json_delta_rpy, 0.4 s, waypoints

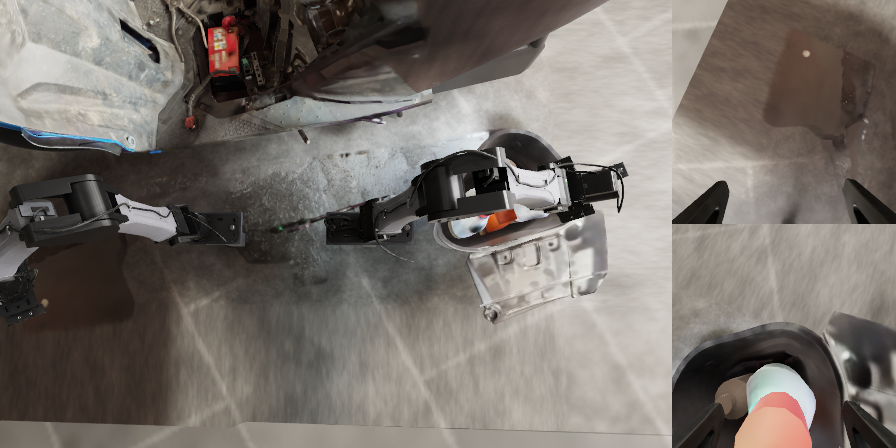R 88 -668 368, 23 -52 -82, -93 -35 -4, 85. L -164 560 442, -19 40 -90, 91 42 0, 84. Camera -122 -204 1362, 13 7 -99, 1 -100 -7

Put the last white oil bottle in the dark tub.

{"right": {"position": {"x": -5.0, "y": 18.5, "z": -13.0}, "rotation": {"roll": 4.8, "pitch": 1.5, "yaw": -0.4}, "grip": 0.92}, "left": {"position": {"x": 0.1, "y": -0.2, "z": 0.0}, "rotation": {"roll": 0.0, "pitch": 0.0, "yaw": 0.1}, "grip": 0.93}}
